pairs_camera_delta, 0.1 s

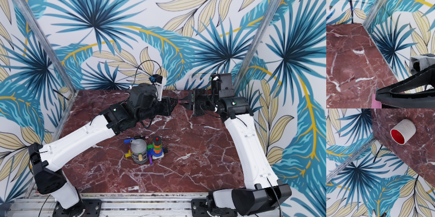R 77 -28 677, -69 -7 72, 0 100 9, 13. L 44 -28 659, 71 -24 66, 69 6 -72, 18. Camera 883, 1 -62 -78

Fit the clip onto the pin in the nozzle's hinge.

R: position x=+0 y=+0 z=+0 grip=-13 | L: position x=+3 y=+0 z=+4 rotation rx=-0.1 ry=-0.1 rz=+0.1 grip=-1
